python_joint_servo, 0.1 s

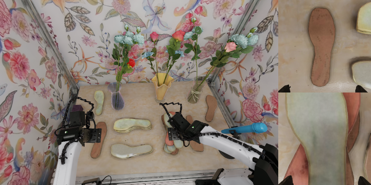R joints 40 81 54 -45 15 38, 257 -142 105, 41 -1 -91, 0 -100 1, 79. L joints 7 64 59 -62 3 11, 244 327 174, 42 0 -91, -7 -100 -3, 79. Camera -80 79 883, 65 -2 -76, -5 -100 -2
right.servo_j([0.694, 1.405, 0.948, -0.792, 0.262, 0.657])
right.gripper.move(0.079)
left.servo_j([0.130, 1.113, 1.031, -1.080, 0.057, 0.195])
left.gripper.move(0.079)

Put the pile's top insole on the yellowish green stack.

right.servo_j([0.693, 1.397, 0.852, -0.669, 0.265, 0.665])
left.gripper.move(0.078)
